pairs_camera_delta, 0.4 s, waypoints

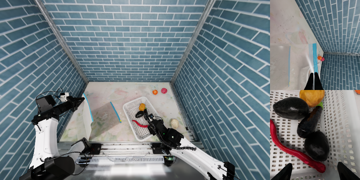R 152 283 685, -13 2 99, 89 -44 13, 77. L -392 66 613, 44 -36 82, 37 -76 -53, 3. Camera 801, 1 -64 -77

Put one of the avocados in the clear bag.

R: position x=-2 y=+0 z=+41 rotation rx=+0.5 ry=+5.0 rz=+5.0 grip=-1 | L: position x=+0 y=+0 z=+0 rotation rx=+0.0 ry=+0.0 rz=+0.3 grip=-3
